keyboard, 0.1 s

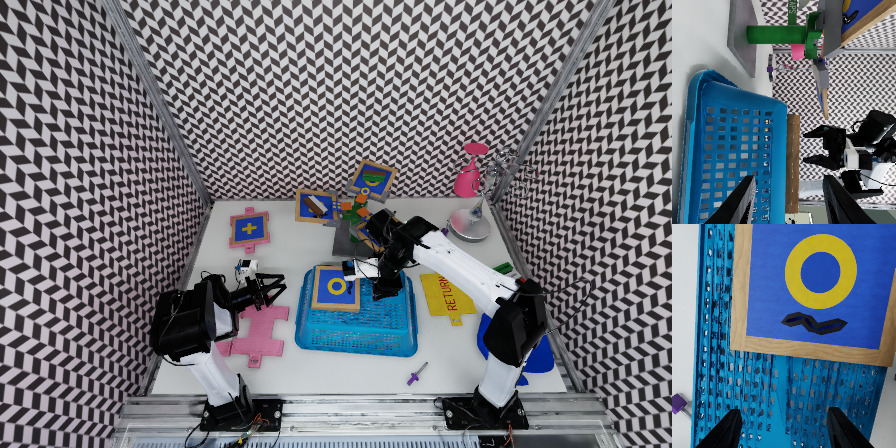R 95 745 381, -29 96 -5, -6 3 100, 60. L -170 795 420, 90 4 43, 3 -100 3, 50. Camera 905, -1 78 63, 100 1 0

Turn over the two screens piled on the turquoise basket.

R> a1 f3 x1
